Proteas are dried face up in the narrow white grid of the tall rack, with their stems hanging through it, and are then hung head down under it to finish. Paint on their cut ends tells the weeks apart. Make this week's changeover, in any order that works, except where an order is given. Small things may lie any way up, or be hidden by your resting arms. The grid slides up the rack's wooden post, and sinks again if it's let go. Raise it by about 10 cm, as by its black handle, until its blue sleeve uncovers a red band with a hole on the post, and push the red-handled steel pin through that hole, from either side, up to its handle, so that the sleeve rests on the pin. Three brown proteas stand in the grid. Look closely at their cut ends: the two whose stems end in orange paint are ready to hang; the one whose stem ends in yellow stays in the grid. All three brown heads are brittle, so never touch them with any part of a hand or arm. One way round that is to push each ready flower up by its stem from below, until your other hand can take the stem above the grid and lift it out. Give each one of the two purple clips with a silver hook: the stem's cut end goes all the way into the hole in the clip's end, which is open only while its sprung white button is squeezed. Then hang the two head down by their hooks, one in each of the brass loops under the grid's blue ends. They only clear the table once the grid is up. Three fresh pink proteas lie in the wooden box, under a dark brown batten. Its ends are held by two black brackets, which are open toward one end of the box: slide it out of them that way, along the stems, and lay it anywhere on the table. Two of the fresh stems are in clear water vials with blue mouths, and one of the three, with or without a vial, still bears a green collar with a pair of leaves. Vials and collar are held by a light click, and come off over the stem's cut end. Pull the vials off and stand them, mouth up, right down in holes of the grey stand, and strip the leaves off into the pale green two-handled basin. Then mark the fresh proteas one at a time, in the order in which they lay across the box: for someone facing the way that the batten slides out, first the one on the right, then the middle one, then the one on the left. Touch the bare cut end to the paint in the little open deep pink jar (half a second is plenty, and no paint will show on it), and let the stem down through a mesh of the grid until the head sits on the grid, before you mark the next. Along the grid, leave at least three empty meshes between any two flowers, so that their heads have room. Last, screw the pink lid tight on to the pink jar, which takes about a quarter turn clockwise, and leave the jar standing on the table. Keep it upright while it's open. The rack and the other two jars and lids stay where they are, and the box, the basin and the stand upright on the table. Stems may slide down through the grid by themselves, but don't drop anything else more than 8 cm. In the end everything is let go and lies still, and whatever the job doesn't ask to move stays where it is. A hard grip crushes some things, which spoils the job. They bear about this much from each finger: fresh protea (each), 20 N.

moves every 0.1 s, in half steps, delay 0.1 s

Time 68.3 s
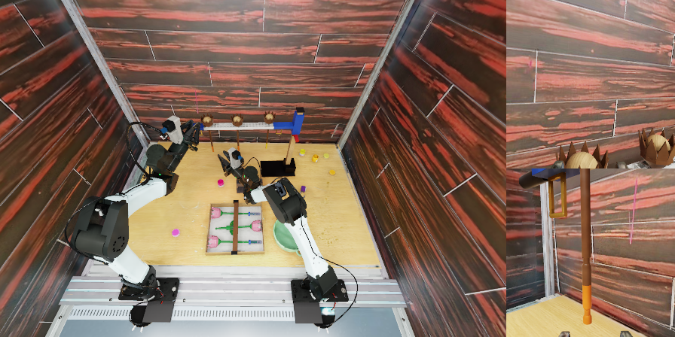C551 R467671406430472565568500573029 L450621399542464584589496454030

L504558520481496520500
L504556520481496520500
L503556518481496520500
L505556517481496520500
L505556517481496520500
R490500507 L505556517481496520500
R477504515 L505556517481496520500
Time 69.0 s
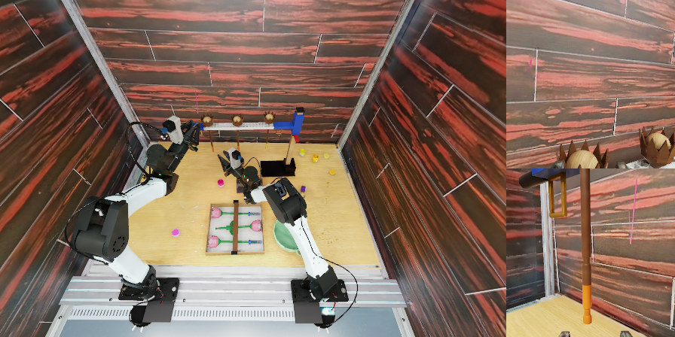C551 R467671407430472566568500573029 L450621399542465584589496454030

R464500526 L506556519481496520500
R456494526 L505554517482498518500
R457490524 L505548515483498513500
R472488517 L504544513485498513500
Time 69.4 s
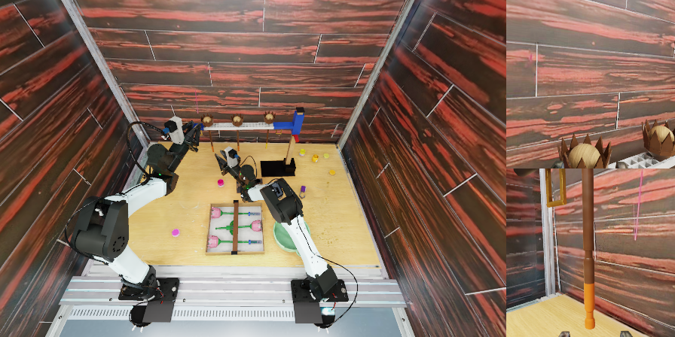C551 R461672410429472564567500574029 L450623400542467585589498455030

R481490518 L504542513485498511500
R485488519 L502542514485498511500
R485484519 L502542514485498511500
R484484517 L502542514485498511500
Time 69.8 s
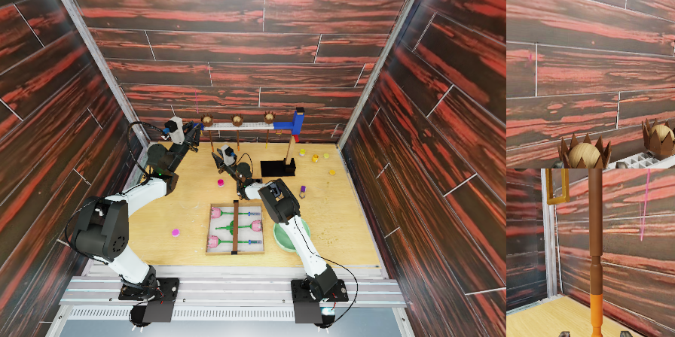C551 R459672412428473564567501574029 L450623400542467585589499455030

R487484512 L504542513485500511500
R487486512 L504542513485500511500
R485484513 L504542513485500511500
R487484512 L504542513485498511500
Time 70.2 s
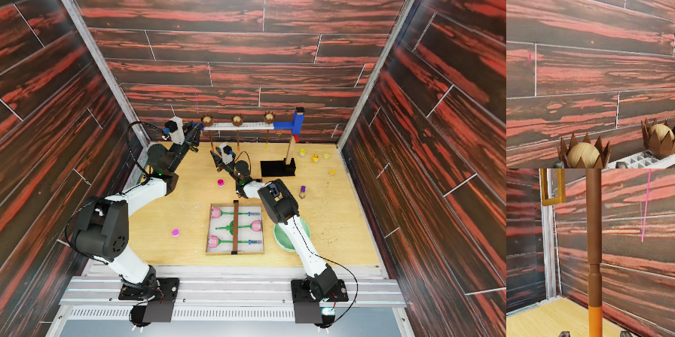C551 R457672414428473564567501574029 L451623400543467584589499455030

R490484509 L504542513485498511500
R495486506 L504538511484498509500
R497486503 L503534510486498509500
R497486503 L501532510487498506500
